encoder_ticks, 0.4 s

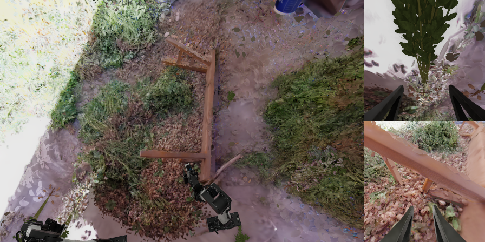R joints 31 111 26 57 14 11, 368 -187 146, 86 23 -46, 23 -97 -6, 37. L joints 67 131 80 -41 8 -86, 175 706 59, 12 -8 -99, 46 89 -2, 85. Camera 70 -101 1520, 44 -8 -89, -18 -98 0
2397,3316,2345,2696,2208,2175,37,2808,3537,2960,1583,2143,1068,85

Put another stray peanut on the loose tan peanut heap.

2317,3063,2273,2392,2206,2250,38,2808,3537,2960,1583,2143,1068,85
